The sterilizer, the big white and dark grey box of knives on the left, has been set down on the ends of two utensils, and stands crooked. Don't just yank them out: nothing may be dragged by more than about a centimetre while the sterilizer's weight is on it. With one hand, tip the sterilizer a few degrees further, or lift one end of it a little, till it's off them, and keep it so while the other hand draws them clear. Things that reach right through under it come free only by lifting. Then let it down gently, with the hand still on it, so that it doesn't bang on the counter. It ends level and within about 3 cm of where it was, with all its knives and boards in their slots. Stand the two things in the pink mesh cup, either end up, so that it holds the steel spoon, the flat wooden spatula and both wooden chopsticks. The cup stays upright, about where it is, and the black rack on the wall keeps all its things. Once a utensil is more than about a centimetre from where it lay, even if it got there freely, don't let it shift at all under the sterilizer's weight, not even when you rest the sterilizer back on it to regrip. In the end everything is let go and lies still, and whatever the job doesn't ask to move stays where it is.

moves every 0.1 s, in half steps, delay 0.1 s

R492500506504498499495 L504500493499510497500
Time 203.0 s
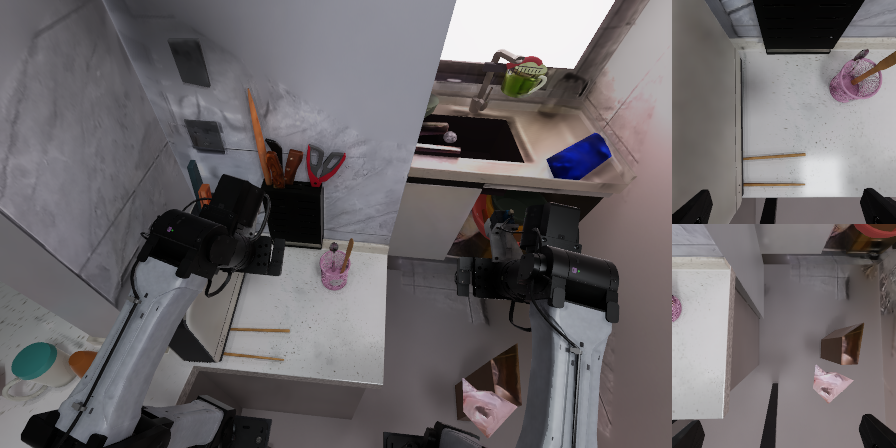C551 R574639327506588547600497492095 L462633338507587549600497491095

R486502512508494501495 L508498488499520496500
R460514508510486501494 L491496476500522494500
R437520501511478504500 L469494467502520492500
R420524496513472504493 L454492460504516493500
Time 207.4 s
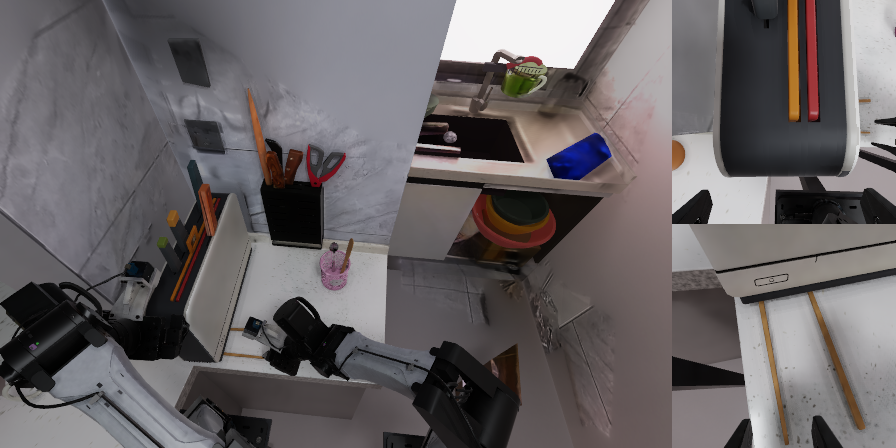C551 R463698311434573517525500597038 L422644305507586550600495494095

R428540502507472513500
R442524498507476511500
R450518499505482510500
R456512499505486510500
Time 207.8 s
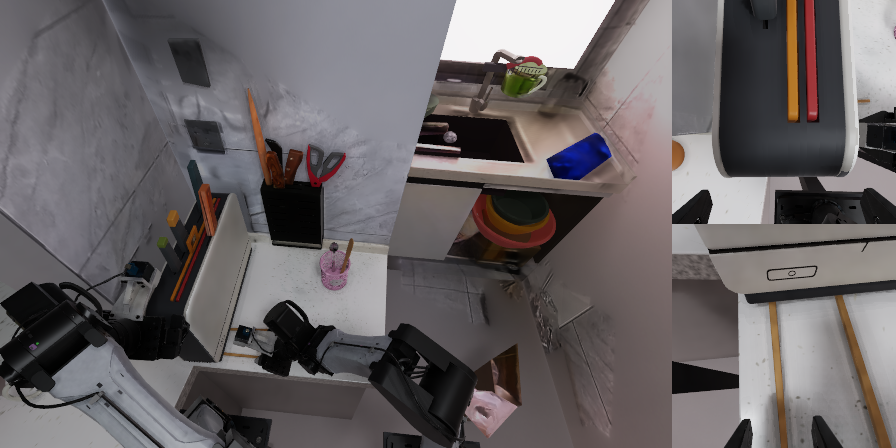C551 R456708311433573511515499599038 L422644305507586550600495494095

R461518498503490509500
R468522496502492507500
R471516497502492507500
R473510498502494507500
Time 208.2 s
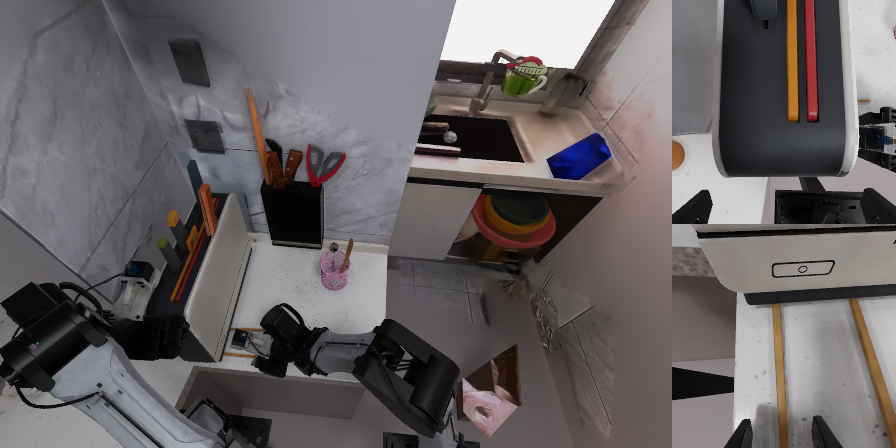C551 R454713311432573510513499599038 L422644305507586550600495494095

R475508498500494506500
R476508497500494506500
R476510497501494504500
R479516493499494504500
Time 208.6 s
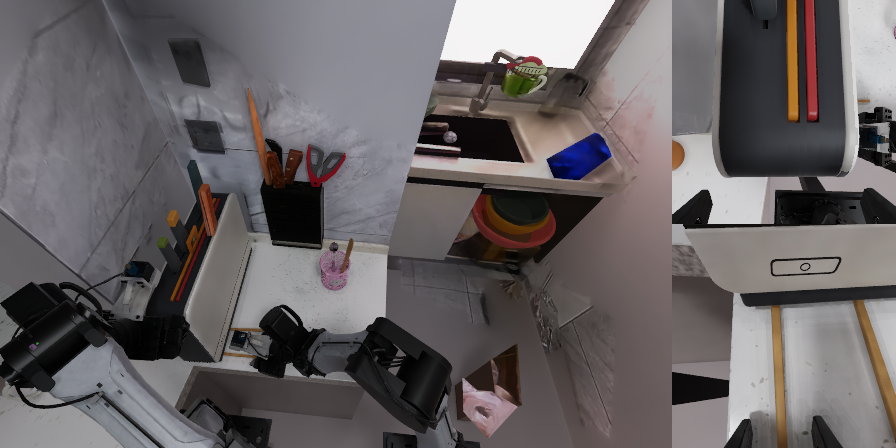C551 R452714312431571510513498599038 L422644305507586550600495494095

R483516493
R490518491
R495518490497496497500
R495518490497496497500
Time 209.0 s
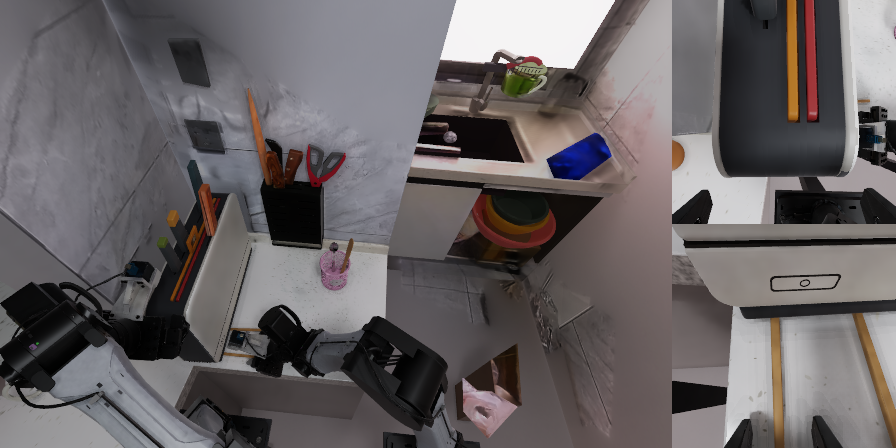C551 R451714312429570510512497599038 L422644305507586550600495494095

R497518491497496495500
R497518491497496495500
R499518489495496494500
R505518491495498494500
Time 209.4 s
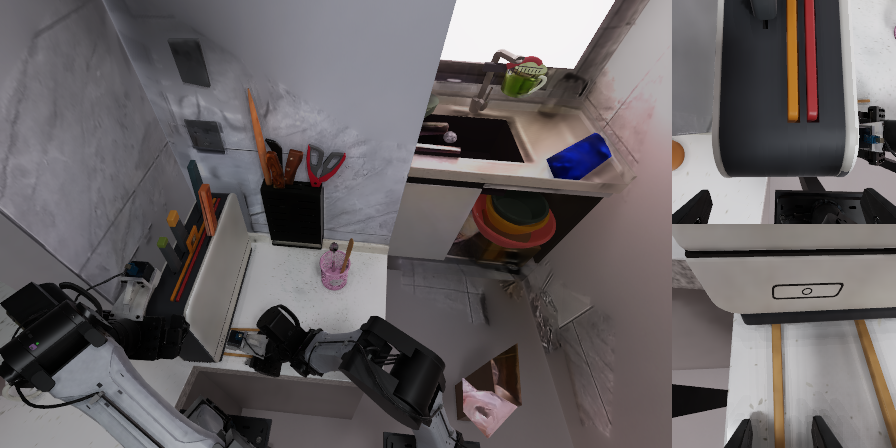C551 R449714312428569510511497599038 L422644305507586550600495494095

R507518490495498494500
R509516490496498492500
R509516490496498492500
R509516492496498492500 L494510506499496502500
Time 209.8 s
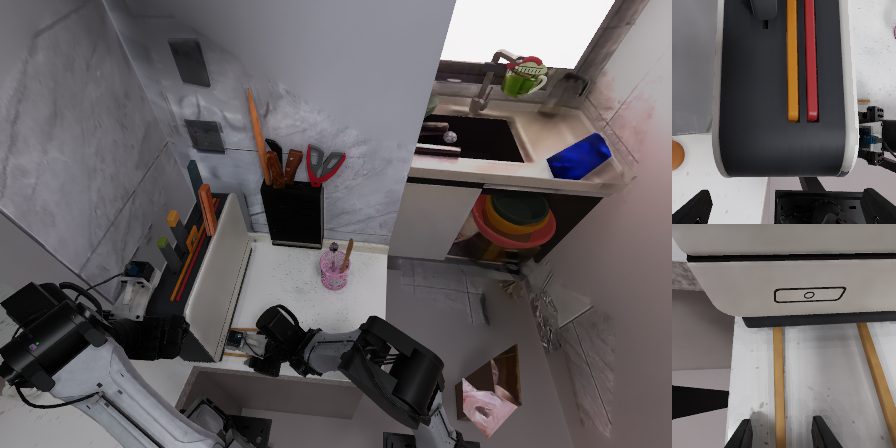C551 R449714312428569509511498599038 L422644305507586550600495494095

R509516492497500495500 L488518513499494504500
R509516492497500495500 L490536520495496503500
R509516492497500495500 L495548522493496502500
R511516493497500495500 L495538517495496503500
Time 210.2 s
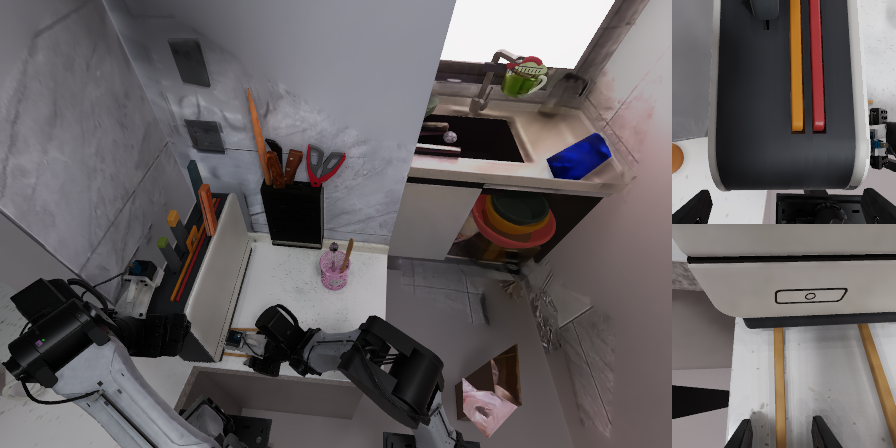C551 R449714312428569509510498599037 L422647307507587549600495494095

R511516493497500495500 L493532515497494503500
R509516492497500495500 L491528514499494504500
R509516492497500495500 L496532513
R509516492497500495500 L495526509497496501500
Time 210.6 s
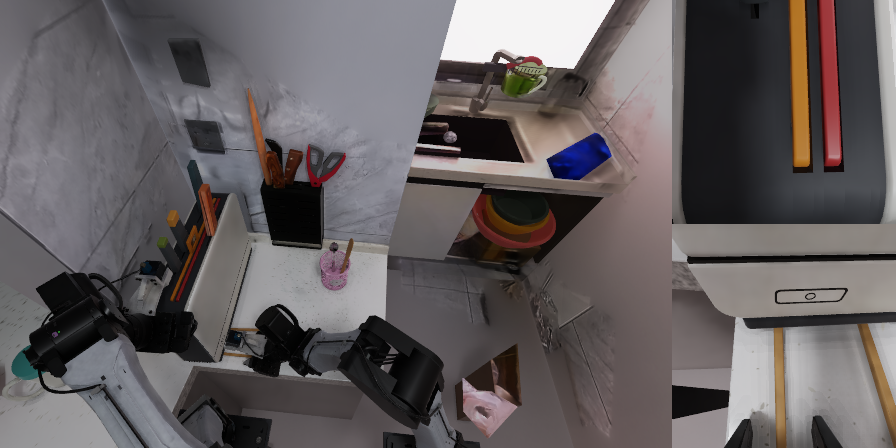C551 R449714312428569509510498599037 L423652310509588546600494493095

R511516493497500495500 L495522509
R511516493497500495500 L495520509
R511516493497500495500 L498522508497496503500
R511516493497500495500 L498522508
